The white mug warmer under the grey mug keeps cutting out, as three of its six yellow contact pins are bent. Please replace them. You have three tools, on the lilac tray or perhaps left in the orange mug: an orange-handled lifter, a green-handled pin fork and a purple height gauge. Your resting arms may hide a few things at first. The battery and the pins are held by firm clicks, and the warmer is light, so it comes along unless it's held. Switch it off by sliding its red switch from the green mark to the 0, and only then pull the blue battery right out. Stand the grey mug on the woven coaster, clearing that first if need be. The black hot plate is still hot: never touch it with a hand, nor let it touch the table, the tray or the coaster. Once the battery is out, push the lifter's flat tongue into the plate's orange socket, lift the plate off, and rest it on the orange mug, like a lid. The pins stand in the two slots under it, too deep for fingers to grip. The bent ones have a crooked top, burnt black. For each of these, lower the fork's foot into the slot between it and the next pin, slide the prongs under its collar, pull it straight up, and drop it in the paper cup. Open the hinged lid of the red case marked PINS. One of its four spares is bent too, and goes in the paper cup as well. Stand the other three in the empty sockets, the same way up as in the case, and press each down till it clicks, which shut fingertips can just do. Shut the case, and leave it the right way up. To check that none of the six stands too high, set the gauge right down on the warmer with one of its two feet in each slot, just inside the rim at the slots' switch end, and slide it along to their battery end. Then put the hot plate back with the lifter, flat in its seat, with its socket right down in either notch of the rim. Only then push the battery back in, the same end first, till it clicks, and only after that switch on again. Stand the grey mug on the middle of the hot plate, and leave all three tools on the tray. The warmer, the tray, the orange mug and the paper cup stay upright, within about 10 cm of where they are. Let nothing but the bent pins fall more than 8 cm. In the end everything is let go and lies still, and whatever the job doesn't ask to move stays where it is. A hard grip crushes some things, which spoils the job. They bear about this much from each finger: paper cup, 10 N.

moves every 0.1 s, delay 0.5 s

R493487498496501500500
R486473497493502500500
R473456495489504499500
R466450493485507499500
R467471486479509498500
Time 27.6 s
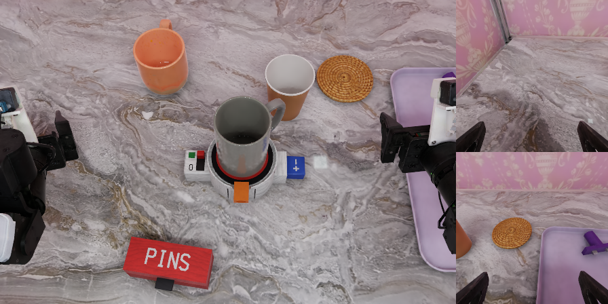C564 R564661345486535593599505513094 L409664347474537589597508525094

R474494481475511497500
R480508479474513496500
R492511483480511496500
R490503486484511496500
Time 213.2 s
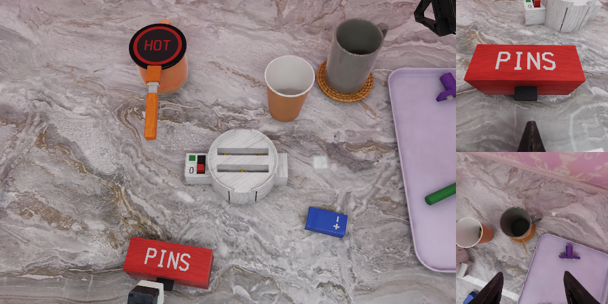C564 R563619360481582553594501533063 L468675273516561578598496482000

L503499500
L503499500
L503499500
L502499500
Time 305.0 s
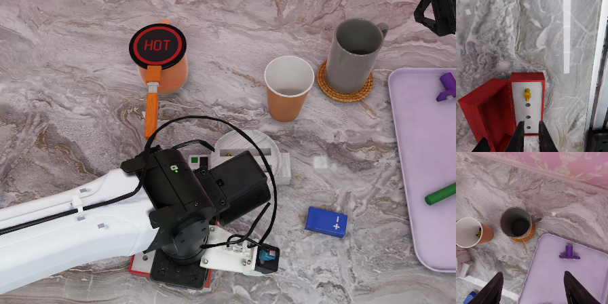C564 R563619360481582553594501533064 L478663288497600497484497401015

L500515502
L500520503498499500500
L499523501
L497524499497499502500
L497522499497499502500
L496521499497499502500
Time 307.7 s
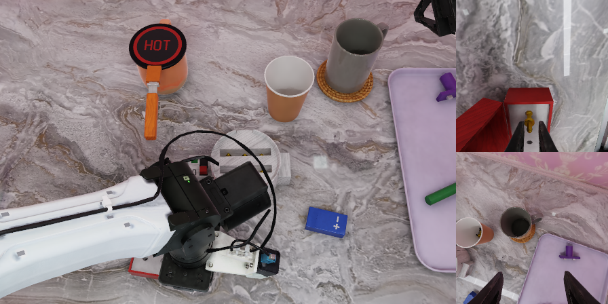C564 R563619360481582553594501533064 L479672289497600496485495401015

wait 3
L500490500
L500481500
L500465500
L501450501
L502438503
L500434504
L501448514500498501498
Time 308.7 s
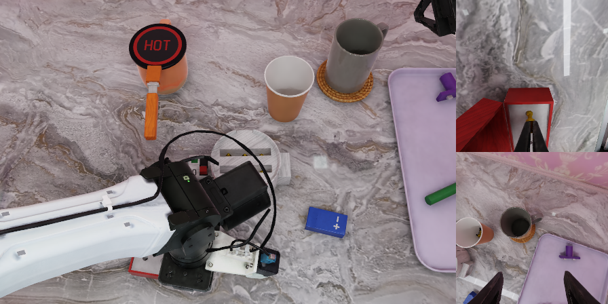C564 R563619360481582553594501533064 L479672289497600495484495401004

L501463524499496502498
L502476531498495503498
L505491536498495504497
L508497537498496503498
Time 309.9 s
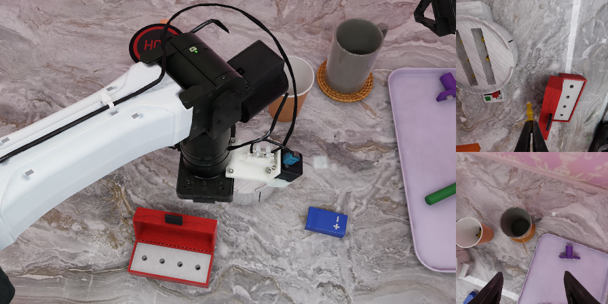C564 R563619360481582553594501533064 L485650311498600495496495400004

L507500513
L507501513501499499498
L506501512
L506501511
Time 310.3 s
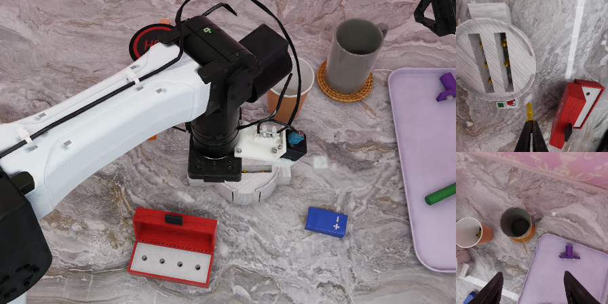C564 R563619360481582553594501533064 L487654319497600494499494400004

L506500511501499499498
L505500511
L505500510
L505499508
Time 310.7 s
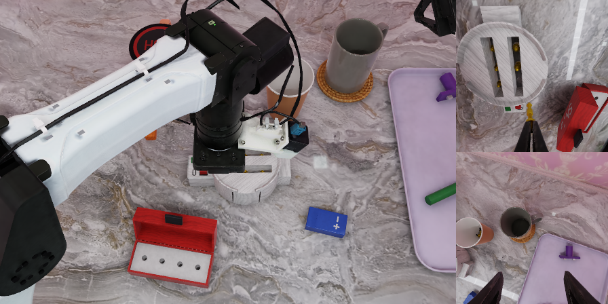C564 R563619360481582553594501533064 L488656322497600494500494400003

L504498505
L504497503
L504497503
L503497503
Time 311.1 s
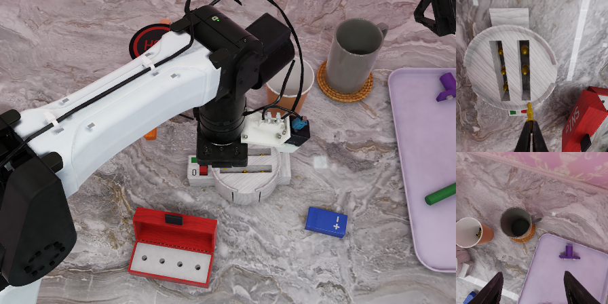C564 R563619360481582553594501533064 L489657325498600495501495400003

L504497503
L503497502
L501499501
hold
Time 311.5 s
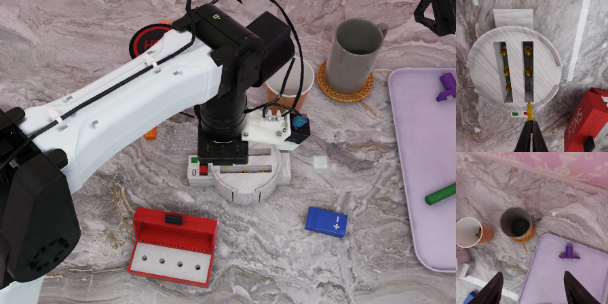C564 R563619360481582553594501533064 L489657326498600495501495400003

hold
hold
hold
hold
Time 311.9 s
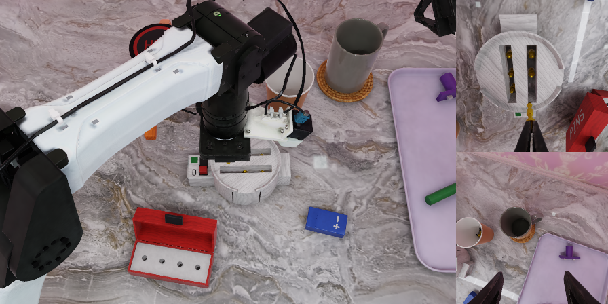C564 R563619360481582553594501533064 L490657327499600496501496400003

hold
L501503500498499498498
L501507499497498497498
L501512499497498497498
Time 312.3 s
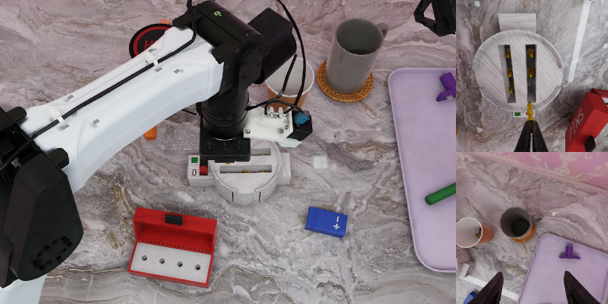C564 R563619360481582553594501533064 L490657327498600495501495400003

L501516500498498498498
L501518499
L501516500
L501515500
L501514500
L501514500
L500514500
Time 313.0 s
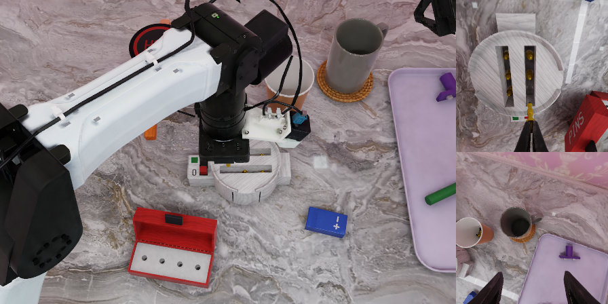C564 R563619360481582553594501533064 L490659326500600493502493400003

L500512500
L500510499
L500507500
L500506499
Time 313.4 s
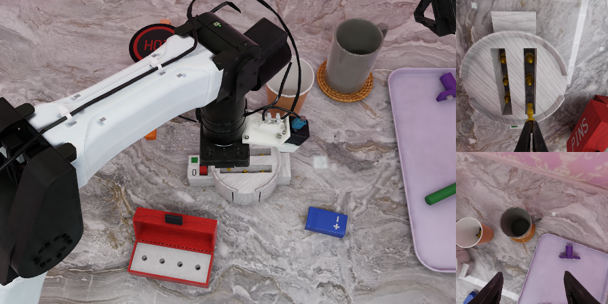C564 R563619360481582553594501533064 L490662326500600493502493400003

L499506499
L499506498
L499504499
L500502500
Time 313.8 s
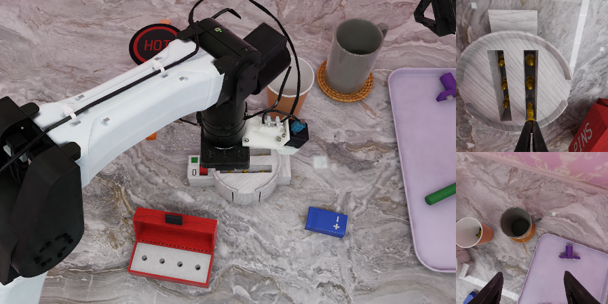C564 R563619360481582553594501533064 L490664327501600493502493400003

hold
hold
hold
hold
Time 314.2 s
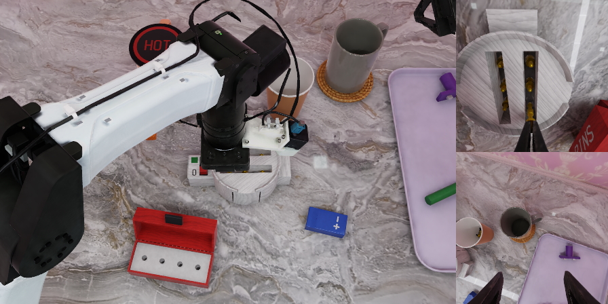C564 R563619360481582553594501533064 L490665326501600492502492400003

L499502499
L499504499
L499506499
L500506500
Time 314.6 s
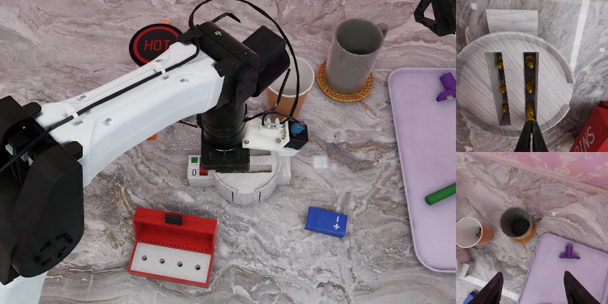C564 R563619360481582553594501533064 L490666326501600493502493400003

L501505501
L501505501
L501506501
L500506500
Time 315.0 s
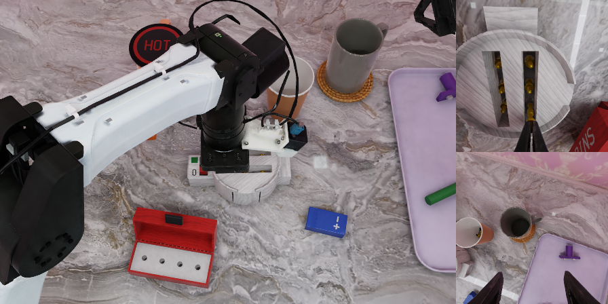C564 R563619360481582553594501533064 L490666326501600492503492400003

L500505500
L501502500
hold
hold
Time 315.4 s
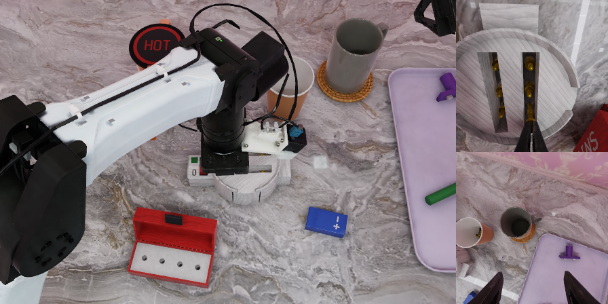C564 R563619360481582553594501533064 L490668326501600492503492400003

hold
L501500500500501500514
L500500500500501500507
hold
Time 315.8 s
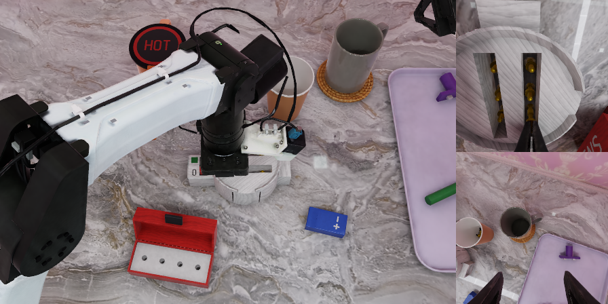C564 R563619360481582553594501533064 L490669326501600492503492400003

hold
hold
hold
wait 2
L500498500501501501500
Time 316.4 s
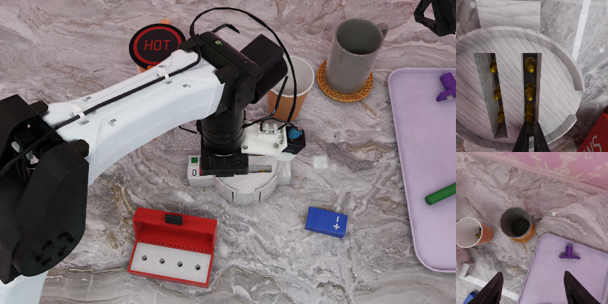C564 R563619360481582553594501533064 L490669326501600492503492400006

L500495501502501502500
L499493501503501503500
L499491501505501503500
L498491502504501503500
L498491502504500503500
L498491502504500503500
L498491502504500502500
L498491502503500502500
L498491502503500502500
L498491502503500502500
L499492502
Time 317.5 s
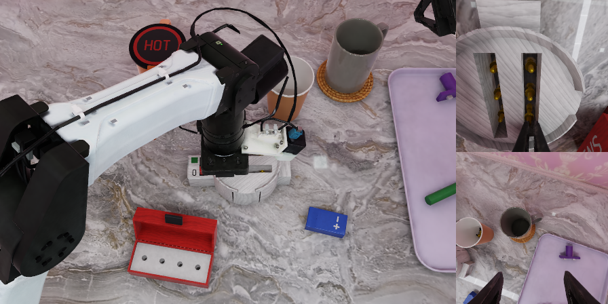C564 R563619360481582553594501533064 L490669326500600493503493400006

L500493502
L502493502
L503495501
L503495500
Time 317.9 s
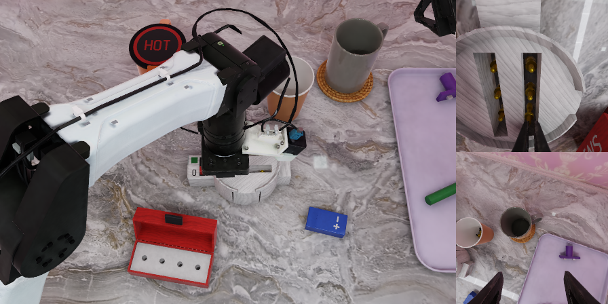C564 R563619360481582553594501533064 L490669326499600494504494400007

L503495500
L503496500
L503498500
L502500499
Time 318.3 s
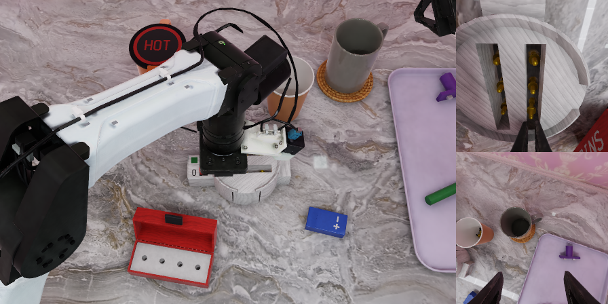C564 R563619360481582553594501533064 L489668327496600496504496400008

L502501499
L501501499
L501501499
hold
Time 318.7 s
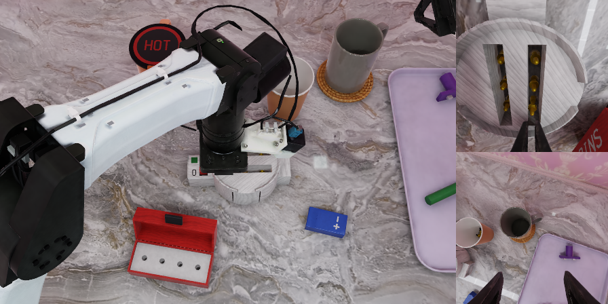C564 R563619360481582553594501533064 L489667327497600497504497400008

L501501499500501500492
L501501500500501500492
L500501500
hold
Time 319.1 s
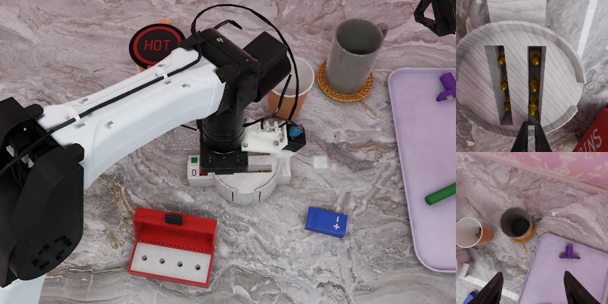C564 R563619360481582553594501533064 L489667327497600497504497400008

hold
L501503500
L502505500
L502505500
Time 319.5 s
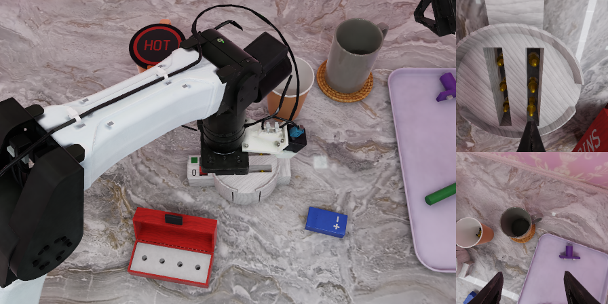C564 R563619360481582553594501533064 L489667327498600496504496400000

L501505499
L500505499
L500505499
L499505499
L499505499
L499505499
L499505498
L499505498
L498505498
L498504499
L498504499
L499503500
L499503500
L499503500
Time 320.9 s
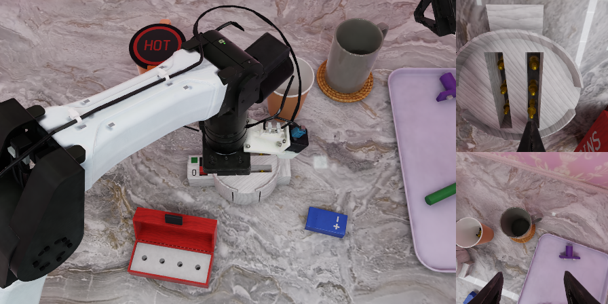C564 R563619360481582553594501533064 L490667327498600497503497400000

L499503500
L499503500
hold
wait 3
L500500501
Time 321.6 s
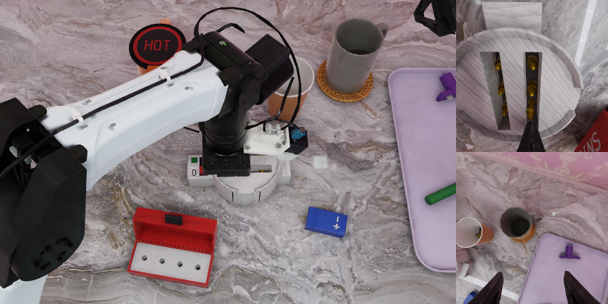C564 R563619360481582553594501533064 L490668327498600496503496400000

L500499502
hold
L501498502
L502497502
L502497502
L502497502
L501497502
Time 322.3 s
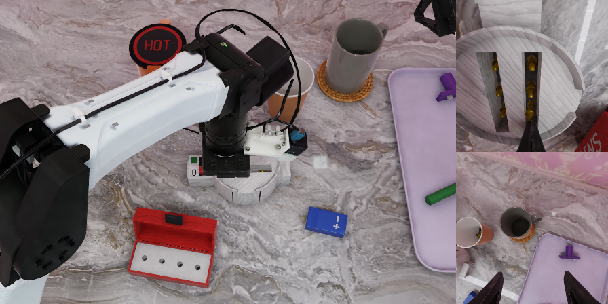C564 R563619360481582553594501533064 L490668326497600496503496400000

L501497502
L501497502
L502497502
L502497502
L501498501
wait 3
L499502500
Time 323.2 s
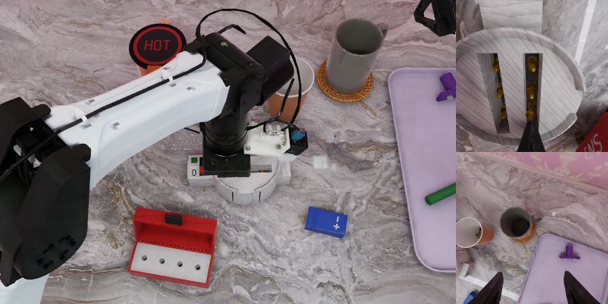C564 R563619360481582553594501533064 L490668327497600496503496400000

L498504500
L497506499
L496508498
L496508498
L496505498
L496504498
L496504498
L494508496498499502500
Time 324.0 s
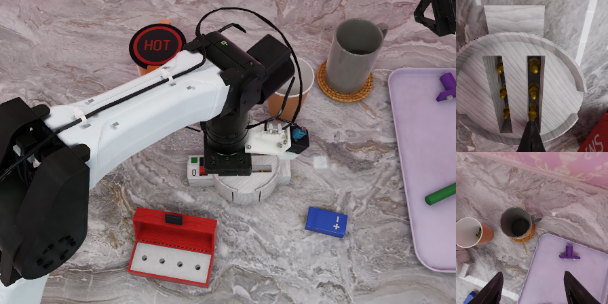C564 R563619360481582553594501533064 L491668327498600497503497400000

L493513494497499503500
L492516493496499504500
L491521491494499505500
L489525490493499506500
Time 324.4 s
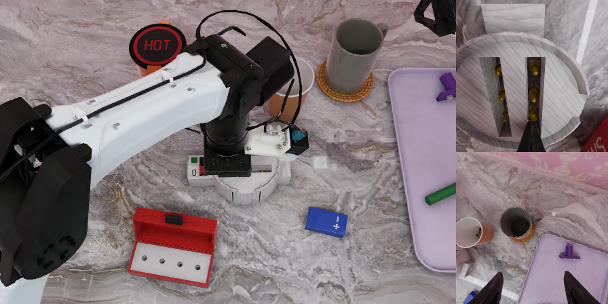C564 R563619360481582553594501533064 L491669327498600497502497400000

L488529488492500507500
L487533487491500508500
L486537485490499509500
L485542484489499510500
L484542484490499510500
L484541484490499510500
L484541484490499510500
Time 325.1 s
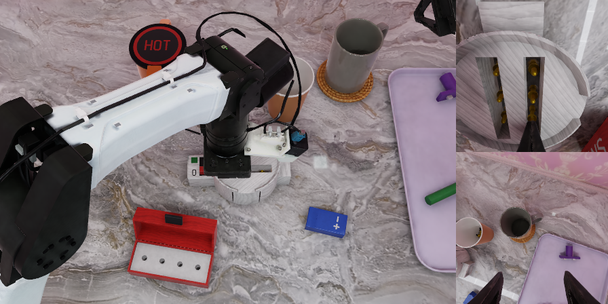C564 R563619360481582553594501533064 L490670327498600497502497400000

L484541483489499510500
L484541483489499510500
L487531487492499507500
L491521491495499505500
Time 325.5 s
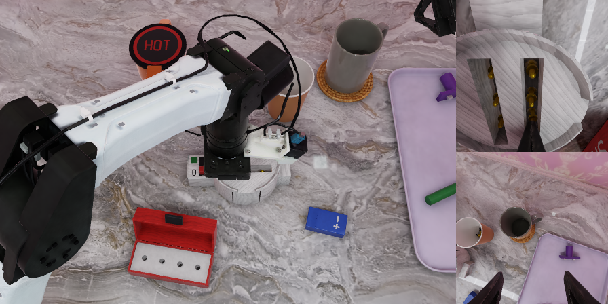C564 R563619360481582553594501533064 L490671327497600496502496400000

L494512494498499503500
L497503497500499501500
L496504496
L496504497
L496504497
L496504497
L496504496
L496504496
L496504497
L496504497
L496504497
R508512500 L497493497
R517523501 L497483498500499501500
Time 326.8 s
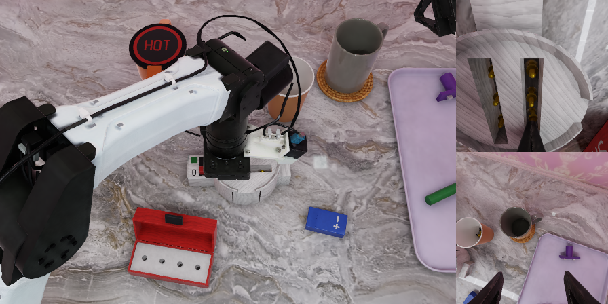C564 R563619360481582553594501533064 L490671327498600496502496400000

R523533500501500501508 L498476500
R527532502503500501508 L499469501
R525525504506499500505 L500466502501498499500
R522521507507498500506 L497472498501493499500
R522521508508498500506 L493479494501489499500
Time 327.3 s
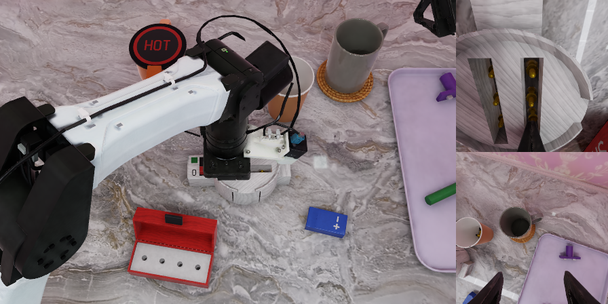C564 R564621360481583552594501533064 L490671326498600496502496400000

R523522507507498500500 L491483491501485499500
R524525507506498500505 L489485490502482499500
R523527507506498500505 L490486491502479499500
R523531507505498500500 L491488493503479498500
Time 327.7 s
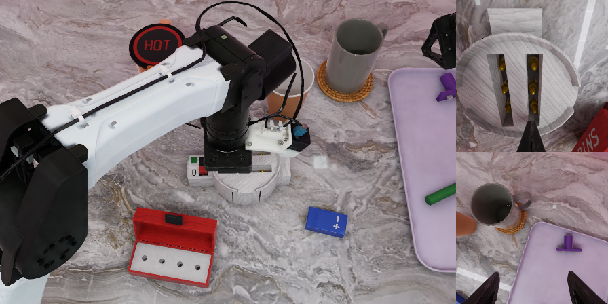C564 R573636358482585549595503530073 L491665327498600496503496400000

R523537507503498500506 L493489494503478498500
R524539507502498501506 L492489494503478498500
R523539506502498501500 L493489495504478498500
R522536505503498501500 L492489494504475497500
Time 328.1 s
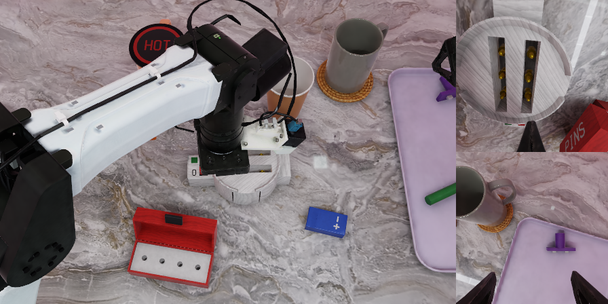C564 R581645358483584552596502529080 L488663324498600495514496401000

R520534505503498500500 L490488493505472497500
R512523505503498500500 L490488492505470497500
R505513504502498500500 L490488492505469497500
R500505503502497501500 L490489493505468498500
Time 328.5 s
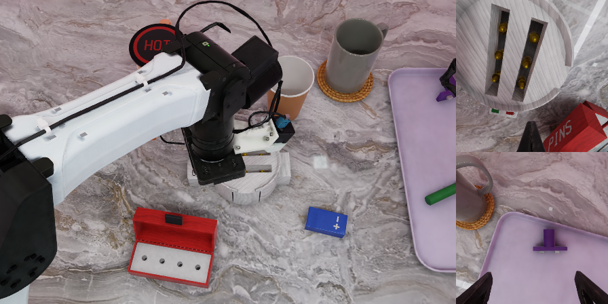C564 R589656358483583553596502528086 L485663321498600495533496406000

R499504502502498501500 L489490492504468498500
R498504500 L489491492504468498500
R499505500 L488491492504467498500
R499505498 L488490492505467498500
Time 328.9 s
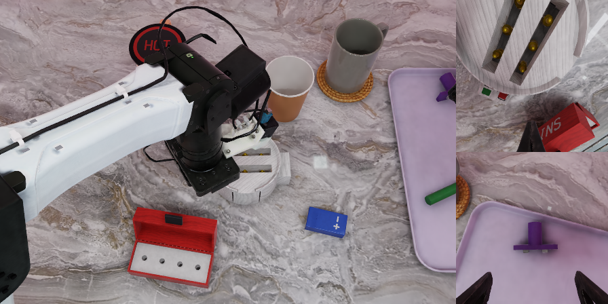C564 R595665359484583553596501527086 L482662317500600496554497416000

R500504499 L489491493505469498500
R500504499 L492491496505476498500
R499503499 L494492497504479499500
R499502499 L494493497504481499500
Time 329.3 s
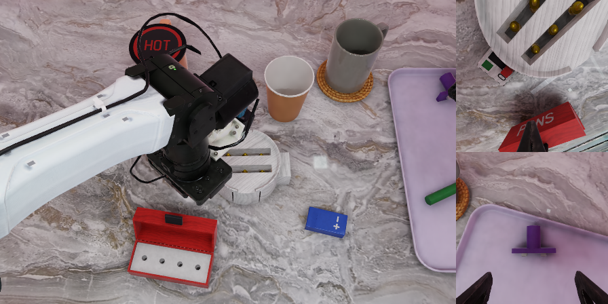C564 R595665360484582555596500528086 L478661313501600498576498435000

L493493496504481499500
L493493496504484499500
L493492497504484499500
L493493497504483499500
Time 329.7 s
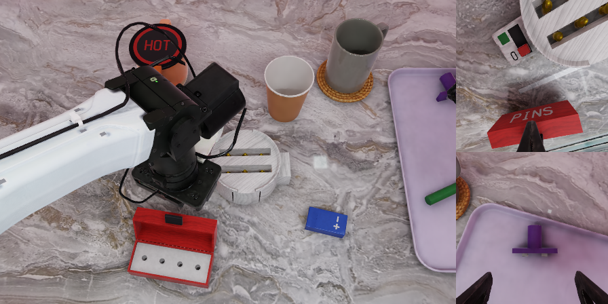C564 R595666360482582555596501529086 L475660311502600500590499457000

L494494497503486500500
L496493499503490500500
L498494501503494500500
L498494501503496500500
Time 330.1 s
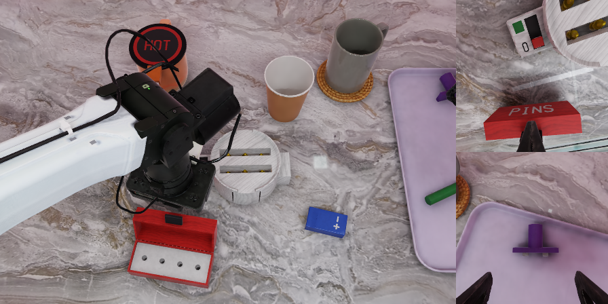C564 R595666359482582555596502529086 L474660309502600501596499471000

L497494501503497500500
L498494501503498500500
L498495501503498500500
L498497500
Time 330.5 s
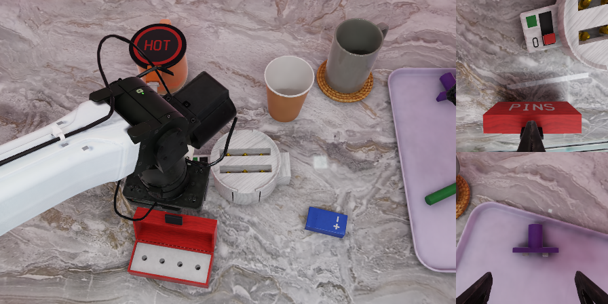C564 R595666359482582555596502529086 L473660308502600502598498482000

hold
hold
hold
hold
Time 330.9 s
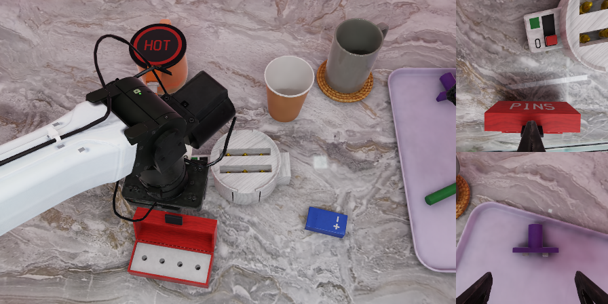C564 R595666359482582555596502529086 L472659308502600504599498484000

hold
R500511505 L502509499499502500500
R500522509 L503518498499503500500
R499532513 L502518492499504499500
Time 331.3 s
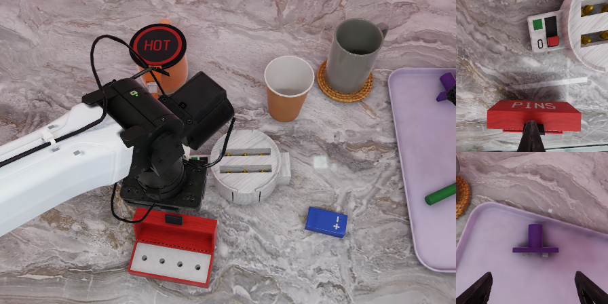C564 R595666359482582555596502529086 L472658308502600505599499485000

R498535514 L502513489500504499500
R497527516 L502504487501503498500
R498519517 L503495487502502498500
R500509514 L501493486
R502501511 L499494486502500499500
R503499507 L495497484
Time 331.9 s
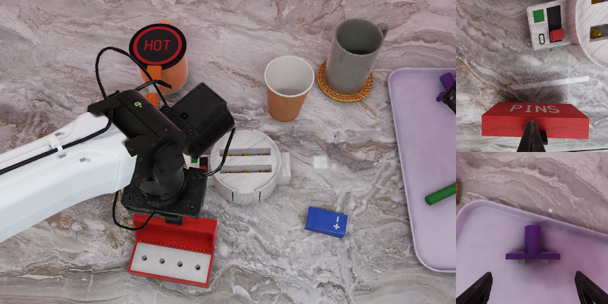C564 R595673361482582554596502529087 L471663306501600504599500484000

R503499506 L495497483502499500500
R503499505 L495499481504499500500
R502499505 L495500478505499500500
R502499505 L495503478505498500500
